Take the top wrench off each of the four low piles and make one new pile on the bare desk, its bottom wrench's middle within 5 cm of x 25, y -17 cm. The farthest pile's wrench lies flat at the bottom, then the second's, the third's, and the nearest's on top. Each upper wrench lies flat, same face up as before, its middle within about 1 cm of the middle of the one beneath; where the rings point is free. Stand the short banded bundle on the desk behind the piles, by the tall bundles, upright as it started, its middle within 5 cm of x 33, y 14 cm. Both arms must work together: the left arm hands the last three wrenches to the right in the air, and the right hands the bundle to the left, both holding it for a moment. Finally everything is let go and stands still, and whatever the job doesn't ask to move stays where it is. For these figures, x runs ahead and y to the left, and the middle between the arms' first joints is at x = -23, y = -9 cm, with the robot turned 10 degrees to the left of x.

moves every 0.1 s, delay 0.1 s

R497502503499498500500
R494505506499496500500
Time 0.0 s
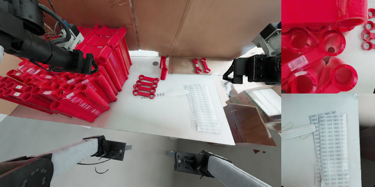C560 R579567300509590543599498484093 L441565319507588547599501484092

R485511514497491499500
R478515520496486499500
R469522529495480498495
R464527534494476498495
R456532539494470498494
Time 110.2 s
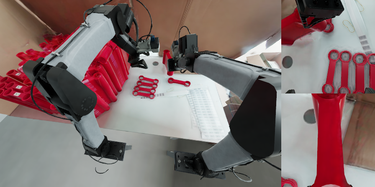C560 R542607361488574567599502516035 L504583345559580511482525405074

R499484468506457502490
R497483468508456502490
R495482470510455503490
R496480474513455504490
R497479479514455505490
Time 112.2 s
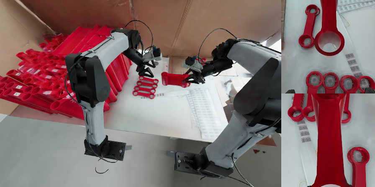C560 R553611335432572515523502597035 L513603344569571483478499402074

R492491502503500506490 L503493498499501497500
R492491502503500506490 L503493499499501497500
R492491502502500506490 L503493499499501497500
R492491502502500506490 L504492499500501497500
R493492501502500505490 L504491499500501496500
R494493501502500505490 L503490499501501496500
R494493501502500505490 L503490499501501496500
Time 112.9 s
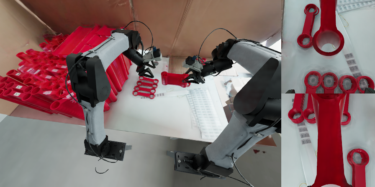C560 R552611335431571515523502597035 L513603344569571482478497403074

R494493501502500504490 L504490499501501496500
R495494501502500504490 L504490499500501496500
R495494501501500504490 L503490499500501497500
R495494501501500504490 L503490499501501497500
R495494501502500504490 L503490500501501497500
R495494501501500504490 L503491500501501497500
R495494501501500504490 L503490500501501497500
R495494501501501504490 L503490500501501497500
R495494501501500504490 L503490500501501497500
R495494501501500504490 L503490500501501497500
R495494501501501504490 L503490500501501497500
R495494501501501504490 L503491500501501497500
R495494501501501504490 L503493500501501497500
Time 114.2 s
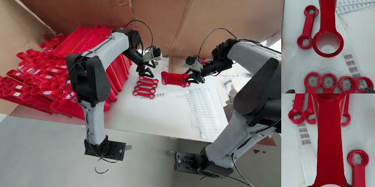C560 R552611335431570515523501597035 L513602344569570482478497403074

R495494500501500504490 L502496500
R495494500501500504490 L501497500
R495494501501501504490 L501497500
R495494501501501504490 L501497500
R495494501501501504490 L503499500
R495494500501501504490 L506500499
R495494500501501504490 L512503498
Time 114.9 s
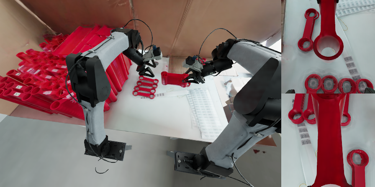C560 R552611335431570515523501597035 L513602344570569482477498403074

R494494500501501504490 L518507496
R494494500501501504490 L525512490
R494494500501500504490 L528517486496499501500
R494494499500500504490 L525518486495498502493
R494494500501501504490 L521517487495498503493
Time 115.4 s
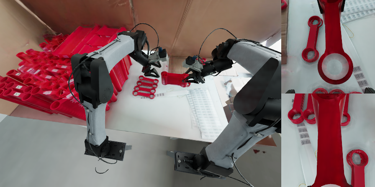C560 R552611336431570516523501597035 L523605343572567484475503403071

R495494500501501504490 L515516490496497503493
R494494500501501504490 L510516492496497503500
R494494499500500504490 L505516493496497504500
R494494499500501504490 L504514494497498504500
R495494500501501504490 L503513495498498503500
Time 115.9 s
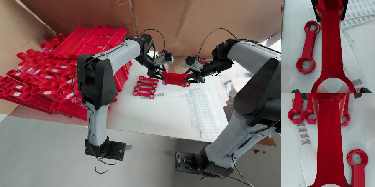C560 R552611336431570516523501597035 L528607341573567483477501403064

R495494500501501504490 L502513495498499503500
R494494500501500504490 L500512495497499504500
R494494499501500504490 L499510496498499504500
R495494500501501504490 L500509496498499503500
R495494500501501504490 L500509496498499503500
R494494500501501504490 L500509496498499503500
R494494499500501504490 L500509496498499503500
R494494499500501504490 L500510496498499503500
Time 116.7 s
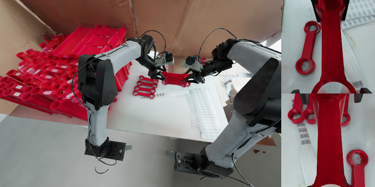C560 R552611336431570516523501597035 L529608341573567483477501403064

R494494499501500504490 L499509496498499503500
R495494500501500504490 L499506498
R495494500501501504490 L499504499
R495494500501501504490 L499504499
R494494500501501504490 L499504499
R494494499500501504490 L499504499
R494494499500501504490 L500503499
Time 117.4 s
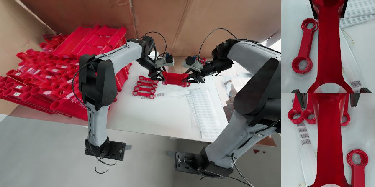C560 R552611336431570516523501597035 L529610340571568483477499403064

R494494499501500504490
R495494500501500504490
R495494500501501504490
R494494500501501504490
R494494500501501504490
R494494499500501504490
R494494499500500504490
R494494499501500504490
R495494500501501504490
R495494500501501504490
R494494500501501504490
R494494499500501504490 L500500500500500500460
R494494499500501504490 L500500500500500500460
